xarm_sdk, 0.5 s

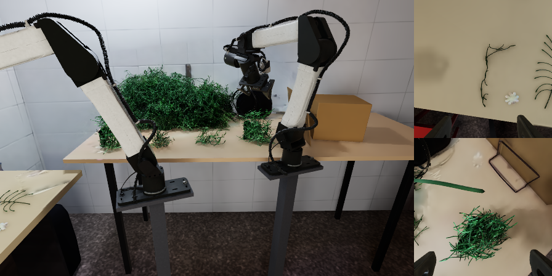R 270 -247 266, 31 -53 -79, -87 -50 0, 93. L -1 701 200, 8 41 -91, 99 -16 2, 65. Camera -587 265 471, 88 -29 -38, -32 -95 -1
right.set_servo_cartesian([269.7, -247.0, 265.8, -179.9, -37.9, -59.9])
right.set_gripper_position(837)
left.set_servo_cartesian([-1.3, 700.7, 199.9, 179.0, -24.6, 81.2])
left.set_gripper_position(591)

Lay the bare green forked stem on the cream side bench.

finish()
